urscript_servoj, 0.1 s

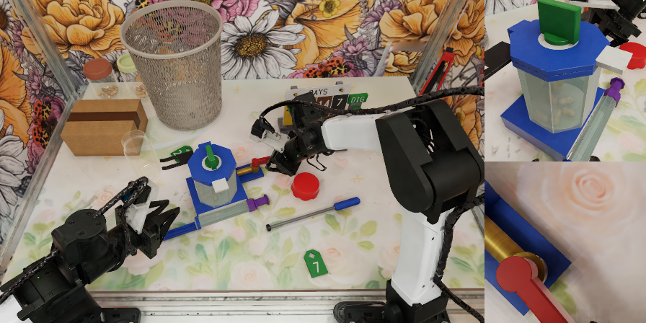R joints 23 112 67 -18 -21 -36, 384 -82 40, 27 50 -83, 89 -45 1, 32. L joints -41 20 7 -6 -3 -1, 193 145 143, 75 -58 -32, -62 -79 0, 31. Camera -123 -23 721, 60 3 -80, 0 -100 -3
servoj([0.3969, 1.9536, 1.1651, -0.3067, -0.3716, -0.6264]) # right
rq_move(168) # right
servoj([-0.7197, 0.3459, 0.1154, -0.1049, -0.0532, -0.0122]) # left
rq_move(172) # left

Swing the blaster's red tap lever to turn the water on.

servoj([0.5026, 1.8240, 0.9960, -0.1387, -0.1534, -0.1980]) # right
rq_move(205) # right
rq_move(174) # left
